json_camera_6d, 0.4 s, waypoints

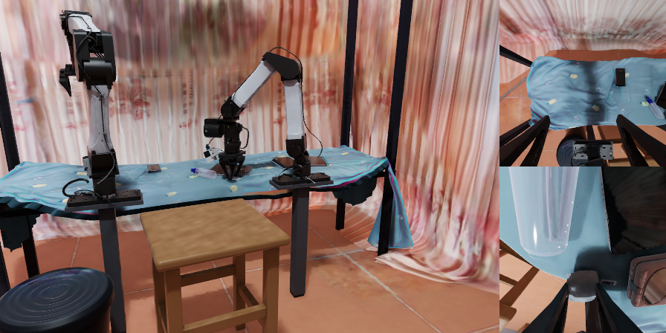R -64 35 1310, 1 97 24, 43 -22 87, 38. L -562 -254 1207, -17 74 65, 94 -6 32, 95. Camera 367, 0 -97 -25
{"right": {"position": [-0.064, 0.035, 1.310], "rotation": [-0.901, -0.101, 0.422, 0.434, -0.223, 0.873], "gripper": 0.038}, "left": {"position": [-0.562, -0.254, 1.207], "rotation": [-0.279, -0.675, 0.683, 0.944, -0.063, 0.323], "gripper": 0.095}}

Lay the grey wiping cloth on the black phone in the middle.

{"right": {"position": [-0.070, -0.014, 1.312], "rotation": [-0.856, -0.115, 0.504, 0.517, -0.210, 0.830], "gripper": 0.033}, "left": {"position": [-0.562, -0.254, 1.207], "rotation": [-0.279, -0.675, 0.683, 0.944, -0.063, 0.323], "gripper": 0.095}}
